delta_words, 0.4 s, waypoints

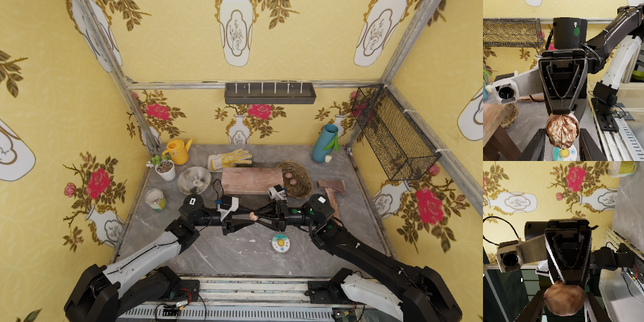R 41 615 272, -100 -1 2, -1 100 -5, 36. L 16 621 272, 100 2 1, 1 0 -100, 31. Camera 890, -2 77 63, 100 2 0

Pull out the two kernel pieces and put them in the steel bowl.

R right 1 away 2 cw 1 close 9 L right 0 tipaway 0 close 4
